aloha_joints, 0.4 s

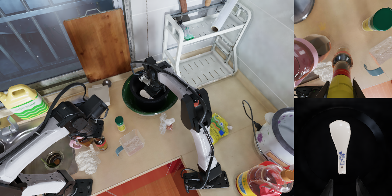R joints 25 128 116 -65 1 -18, 442 -100 87, 20 8 -98, 68 -73 8, 32. L joints -43 75 73 -79 -8 -36, 188 168 182, 22 0 -98, -10 -99 -3, 30. Camera -112 -47 875, 55 -2 -83, -5 -100 -1
[-0.754, 1.310, 1.268, -1.383, -0.146, -0.636, 0.33, 0.444, 2.241, 2.019, -1.133, 0.026, -0.317, 0.34]

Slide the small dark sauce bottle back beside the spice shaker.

[-0.838, 1.396, 1.389, -1.388, -0.170, -0.715, 0.22, 0.447, 2.069, 2.001, -1.121, 0.011, -0.309, 0.35]
